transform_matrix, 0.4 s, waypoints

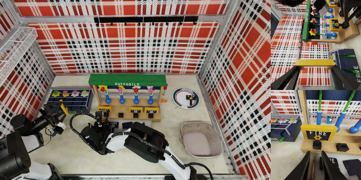R 316 114 79, 94 3 -33, 4 -100 3, 30. L 312 303 203, 71 -70 0, -2 -2 -100, 77. Camera -130 -72 877, 64 1 -77, 0 -100 -1
right matrix: 0.327 0.039 0.944 0.316 0.037 -0.999 0.028 0.114 0.944 0.026 -0.328 0.079; gripper: 0.030
left matrix: -0.699 -0.020 0.714 0.312 -0.714 -0.018 -0.700 0.303 0.027 -1.000 -0.001 0.203; gripper: 0.077

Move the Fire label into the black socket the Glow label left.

right matrix: 0.319 -0.041 0.947 0.359 -0.015 -0.999 -0.038 0.111 0.948 -0.002 -0.320 0.068
left matrix: -0.699 -0.020 0.715 0.312 -0.714 -0.019 -0.700 0.303 0.028 -1.000 -0.002 0.203; gripper: 0.036
